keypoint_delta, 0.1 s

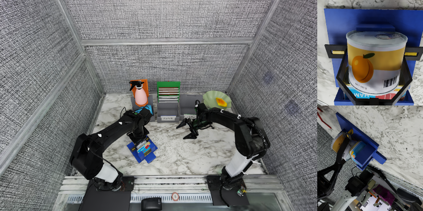R 132 732 414, -82 54 -18, 54 63 -56, 78. L -120 740 366, 0 100 2, 77 -2 63, 8. Camera 856, -1 75 66, 100 2 0

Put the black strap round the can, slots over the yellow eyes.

R500500500498497502502503497 L500503507488501498499500507
